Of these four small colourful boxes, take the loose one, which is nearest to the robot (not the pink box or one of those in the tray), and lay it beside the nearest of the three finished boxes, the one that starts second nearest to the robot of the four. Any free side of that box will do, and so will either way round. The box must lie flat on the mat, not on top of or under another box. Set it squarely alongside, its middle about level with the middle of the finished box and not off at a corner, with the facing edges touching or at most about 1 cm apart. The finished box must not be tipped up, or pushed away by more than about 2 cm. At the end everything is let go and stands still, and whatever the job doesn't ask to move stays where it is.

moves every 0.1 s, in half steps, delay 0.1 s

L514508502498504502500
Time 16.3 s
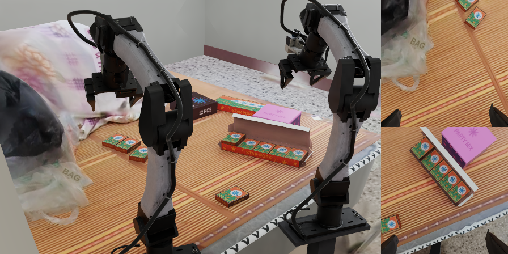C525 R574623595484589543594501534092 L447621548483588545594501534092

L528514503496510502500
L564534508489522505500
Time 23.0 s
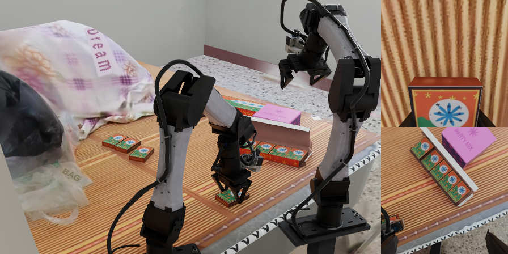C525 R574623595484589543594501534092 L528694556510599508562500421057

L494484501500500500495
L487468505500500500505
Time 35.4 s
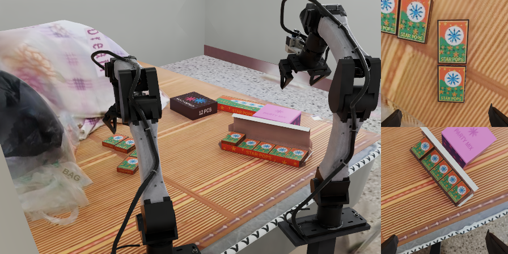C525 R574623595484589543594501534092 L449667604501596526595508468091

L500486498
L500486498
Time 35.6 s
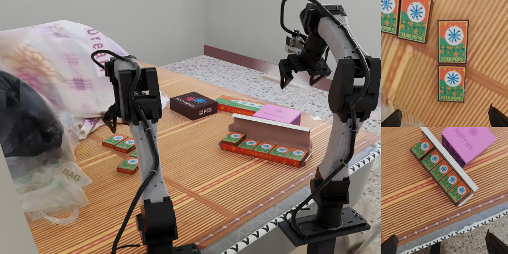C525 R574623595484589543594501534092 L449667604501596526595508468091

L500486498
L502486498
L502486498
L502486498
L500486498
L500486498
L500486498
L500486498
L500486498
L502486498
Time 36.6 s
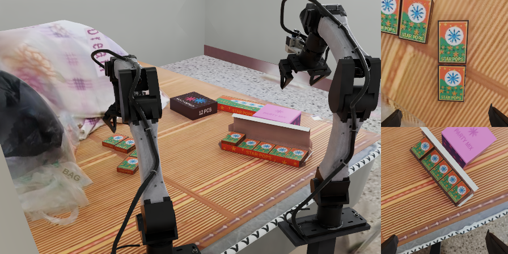C525 R574623595484589543594501534092 L449667604501596527595508469091

done
